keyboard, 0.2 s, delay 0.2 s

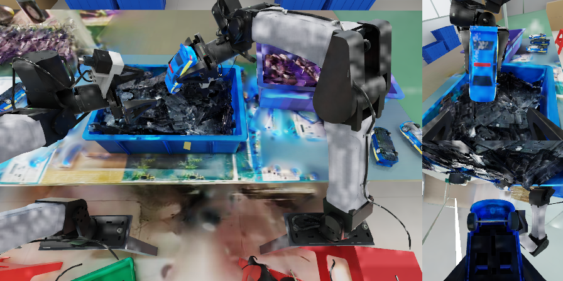R -81 326 419, -90 26 -35, 41 24 -88, 50. L -158 336 372, 87 15 46, 43 22 -88, 91. Camera 556, 1 84 54, 100 -1 0

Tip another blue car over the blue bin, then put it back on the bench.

R> s1 x43
